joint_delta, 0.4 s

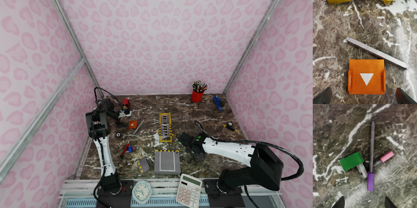R joints 49 81 45 -55 17 91, 173 -173 55, 21 -19 -96, -66 -76 1, 55. L joints 13 137 108 -77 44 112, 420 281 50, -3 -72 -69, -100 4 0, 87. Camera -122 59 876, 65 1 -76, -1 -100 -2

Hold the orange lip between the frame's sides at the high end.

R512484481496510543499 L500500500500498500501
